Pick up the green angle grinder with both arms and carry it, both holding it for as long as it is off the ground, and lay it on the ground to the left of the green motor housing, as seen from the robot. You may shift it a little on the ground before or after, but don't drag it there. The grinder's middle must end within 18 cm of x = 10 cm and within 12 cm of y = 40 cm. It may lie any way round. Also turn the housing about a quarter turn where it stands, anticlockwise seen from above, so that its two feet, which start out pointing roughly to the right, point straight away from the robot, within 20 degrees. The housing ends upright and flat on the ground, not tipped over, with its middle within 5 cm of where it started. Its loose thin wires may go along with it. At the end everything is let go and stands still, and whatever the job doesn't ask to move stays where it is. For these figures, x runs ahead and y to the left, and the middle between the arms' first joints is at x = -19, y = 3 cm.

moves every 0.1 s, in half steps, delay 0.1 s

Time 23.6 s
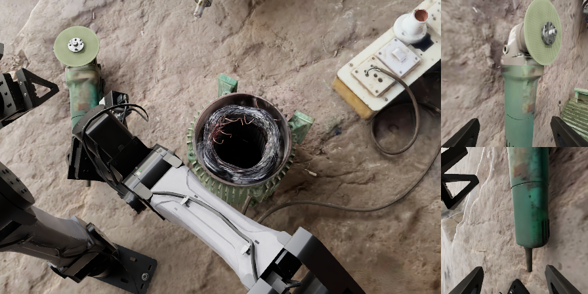C572 R440679306437572529576564507068 L417680334549575544580441512079

R502500506 L507482501505500496500
R504518498 L503486503
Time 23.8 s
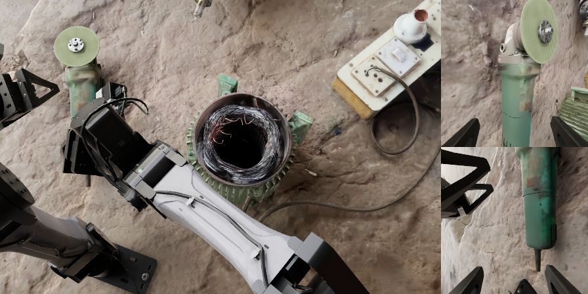C572 R440675307435570531575566508068 L418680334551574544579439512079

R503518497 L499488503
R503518497 L499492503
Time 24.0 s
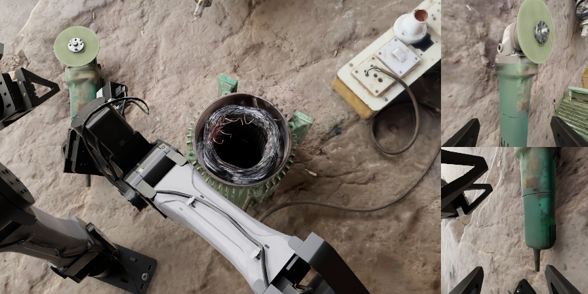C572 R440675307436570531575566508068 L419679334551573545578438511079

R501516497 L498496501
R501516497
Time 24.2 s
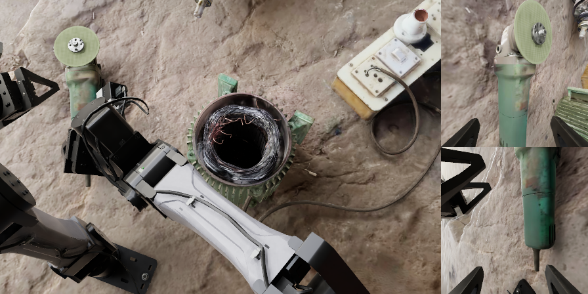C572 R440675307436570531575565508068 L419678334551573545578439511079

R501516497
R501516497
